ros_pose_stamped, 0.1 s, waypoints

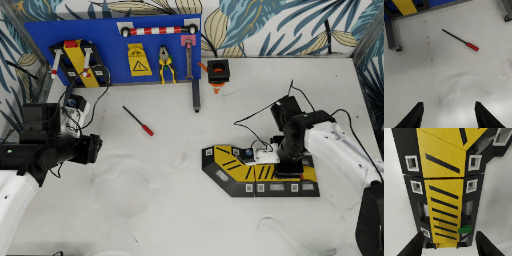R 294 -228 75, 3 1 -100, 100 0 3, 64. L 316 282 192, 55 -11 -82, -22 -98 -2, 63. Camera -10 -2 861, 48 2 -88, 1 -100 -2
right_pose: {position: {x: 0.2942, y: -0.2278, z: 0.0747}, orientation: {x: 0.708, y: 0.706, z: 0.013, w: 0.008}}
right_gripper: {position: 0.0636}
left_pose: {position: {x: 0.3157, y: 0.2817, z: 0.1918}, orientation: {x: 0.949, y: -0.107, z: 0.295, w: 0.025}}
left_gripper: {position: 0.0628}

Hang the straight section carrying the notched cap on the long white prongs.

right_pose: {position: {x: 0.2889, y: -0.2295, z: 0.0719}, orientation: {x: 0.707, y: 0.707, z: 0.003, w: 0.004}}
right_gripper: {position: 0.0633}
left_pose: {position: {x: 0.3128, y: 0.2849, z: 0.1889}, orientation: {x: 0.958, y: -0.087, z: 0.273, w: 0.026}}
left_gripper: {position: 0.0641}
